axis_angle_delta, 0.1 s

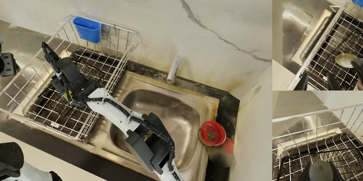R 405 264 372, 57 70 -43, 78 -63 1, 30. L 359 385 459, 51 13 -85, 24 -97 0, 34. Camera 0 -60 948, 51 3 -86, 5 -100 0

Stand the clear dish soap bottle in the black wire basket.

right position: -0.2 -0.2 -0.4; rotation: -0.57 0.81 0.15 1.4; gripper: 2.3
left position: 0.0 0.0 0.0; rotation: -0.40 -0.46 -0.79 0.1; gripper: 3.4
